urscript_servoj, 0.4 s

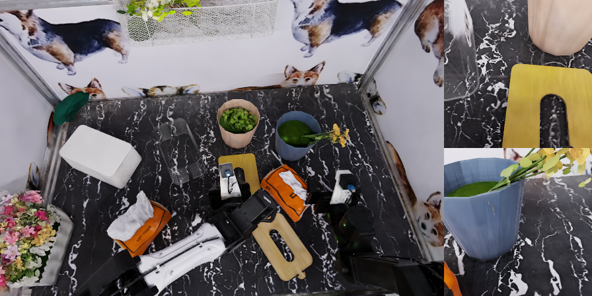R joints 0 86 7 64 3 3, 344 -306 93, 97 -3 -25, -4 -100 -4, 93. L joints -57 115 75 -16 -47 -48, 353 -19 92, 82 8 -56, 11 -99 2, 64. Camera 79 5 843, 47 -2 -88, -8 -100 -2
servoj([0.0073, 1.4987, 0.1282, 1.1220, 0.0497, 0.0503]) # right
rq_move(0) # right
servoj([-1.0029, 2.0069, 1.3138, -0.2741, -0.8175, -0.8460]) # left
rq_move(80) # left

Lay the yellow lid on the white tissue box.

servoj([-1.0099, 2.1259, 1.4897, -0.4500, -0.6866, -0.8639]) # left
rq_move(46) # left
